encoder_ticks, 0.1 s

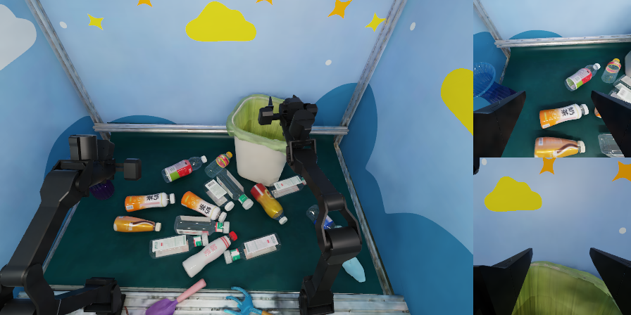R joints 8 101 83 26 0 0, 553 -223 389, 98 14 15, 14 -99 0, 78. L joints -1 69 73 -45 0 1, 347 300 279, 76 -1 -65, -3 -100 -2, 86. Camera -139 -67 889, 65 0 -76, 1 -100 1
2145,3197,2994,2347,2052,2047,78,2036,2832,2880,1539,2048,2064,86

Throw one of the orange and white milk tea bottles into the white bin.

2184,3109,3026,2170,2050,2034,78,2036,2832,2880,1539,2048,2064,86
